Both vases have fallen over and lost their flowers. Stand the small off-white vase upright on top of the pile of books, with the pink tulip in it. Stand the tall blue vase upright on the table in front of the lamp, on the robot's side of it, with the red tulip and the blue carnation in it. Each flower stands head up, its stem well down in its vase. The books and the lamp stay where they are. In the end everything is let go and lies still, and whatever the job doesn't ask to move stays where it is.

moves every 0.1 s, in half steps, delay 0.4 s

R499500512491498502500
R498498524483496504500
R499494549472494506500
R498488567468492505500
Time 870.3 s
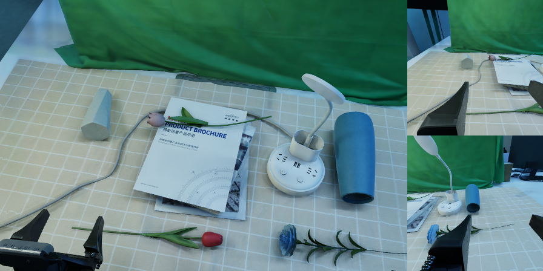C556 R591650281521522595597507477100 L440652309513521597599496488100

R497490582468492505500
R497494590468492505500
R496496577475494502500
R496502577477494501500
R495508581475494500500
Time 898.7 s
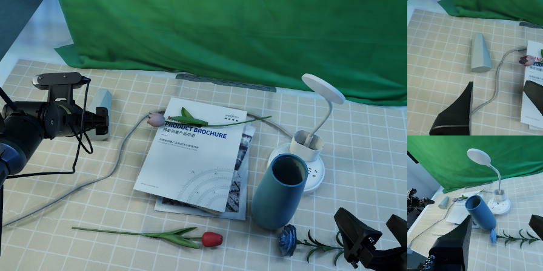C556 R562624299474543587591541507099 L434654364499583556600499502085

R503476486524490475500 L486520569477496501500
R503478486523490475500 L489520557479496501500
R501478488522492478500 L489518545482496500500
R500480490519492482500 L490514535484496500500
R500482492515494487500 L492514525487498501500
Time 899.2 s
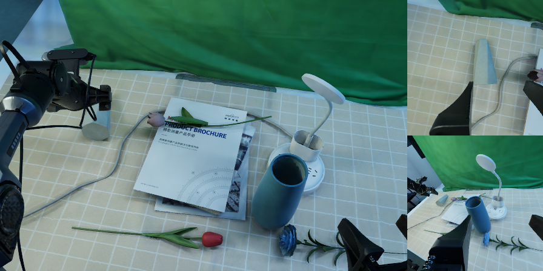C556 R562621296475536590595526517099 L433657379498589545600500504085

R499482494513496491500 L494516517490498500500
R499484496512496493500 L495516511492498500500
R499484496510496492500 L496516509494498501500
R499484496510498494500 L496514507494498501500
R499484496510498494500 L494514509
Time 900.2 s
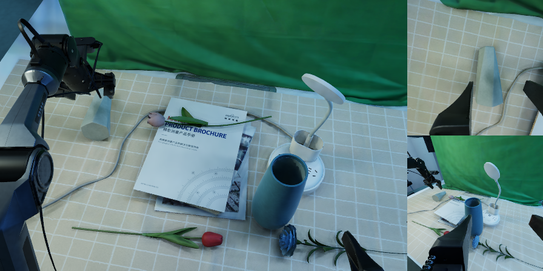C556 R563619293474528592597505526099 L431664390497595532600501505085

R499486498 L496498499
R500488500 L496498499
R502492500 L496498499
R502492500
R500494500
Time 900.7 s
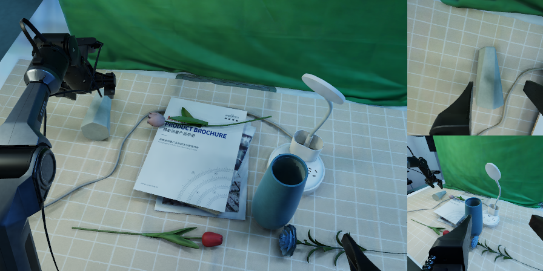C556 R562618293473527592596503527099 L431665391497595531600501505085

hold
hold
hold
hold
hold
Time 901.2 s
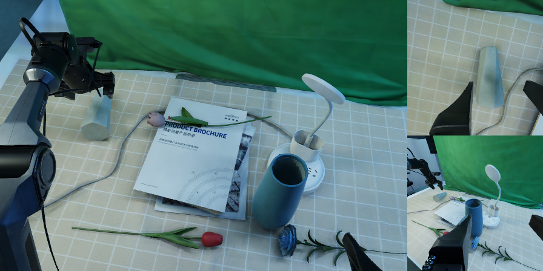C556 R562618293473526593596503527099 L430665391497595530600501506085

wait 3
L499524506
L499548512
L499568520500502500500
L499574522
L498558518
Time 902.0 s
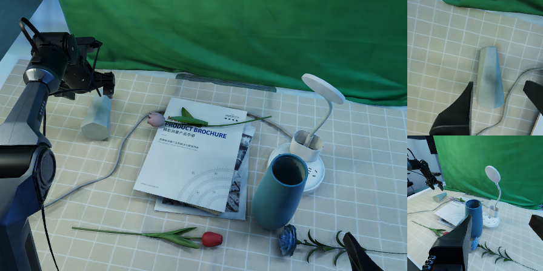C556 R563617293473526593596503527099 L430665391497595530600501506085

L500546516
L501538515
L501534513
L501530513
L502522509
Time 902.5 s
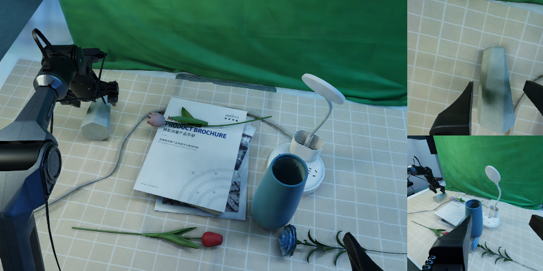C556 R563617293473526593596503527099 L430676394497596529600501506085

L502520509
L500518508
L500518510
L502518511
L502516509
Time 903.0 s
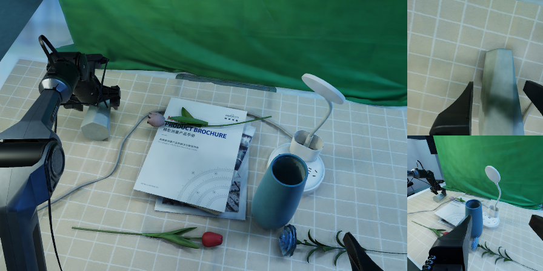C556 R563617293473526593596503527099 L429682395497596529600501507085

L502508509502502499460
L502502509504502499460
L503500507504502499460
L503498507504502499460
L503498507504502499460
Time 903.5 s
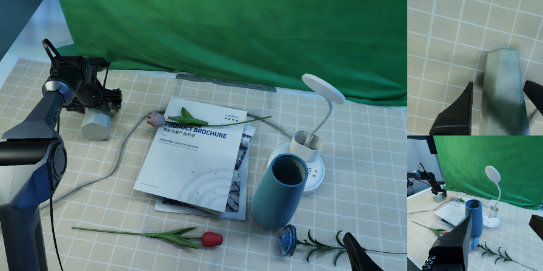C556 R563617293473526593596503527099 L429686396497596528600501507078

L503498507504502501460
L503498507
L501498504
hold
hold
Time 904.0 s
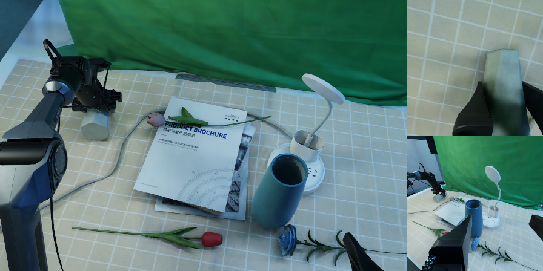C556 R563617293473526593596503527099 L429686396497596528600501506058

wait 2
L499478496502504500490
L496458493504508499490
L490452481502520500490
L486446472502528499490
L483454459500538500490
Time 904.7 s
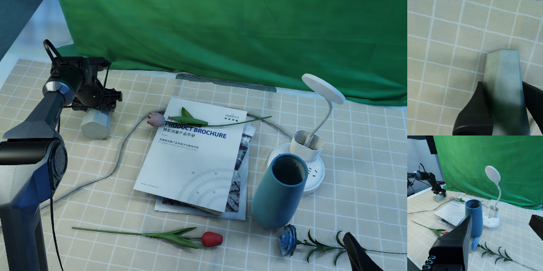C556 R563617293473526593596503527099 L429686397497595530600501506058

L481466448498544501490
L483476442498548501490
L483478442498550501490
L483478442498550500490
L483478442500550500490
